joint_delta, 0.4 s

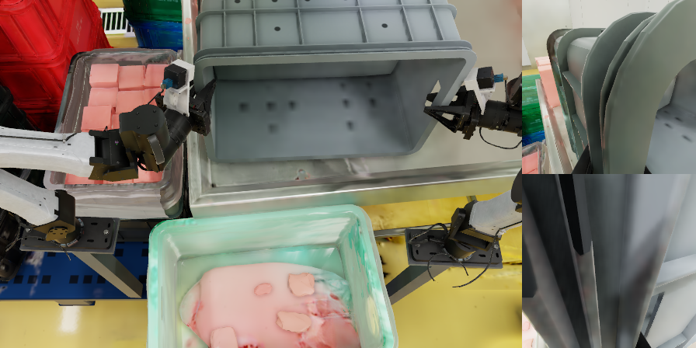R joints -18 78 51 -71 -81 -97, 241 -345 189, 29 94 -16, 95 -30 -3, 33. L joints -77 72 43 27 -53 -3, 211 120 270, 91 -41 -2, -41 -91 1, 26. Camera -317 7 938, 45 0 -89, 3 -100 2

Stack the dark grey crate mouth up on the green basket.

R500496513491478518467 L500492524462505487474
